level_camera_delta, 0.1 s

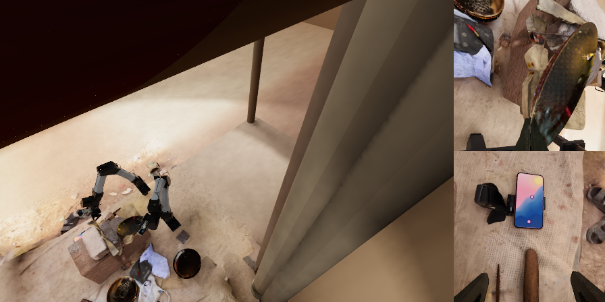R -1103 1678 793, -37 85 -39, -69 3 72, 87. L -572 1457 616, -65 74 -17, -74 -56 39, 2. Camera 1818, 0 74 67, 100 0 0

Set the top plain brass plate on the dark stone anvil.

R500500500500500500501 L445525523515530516498
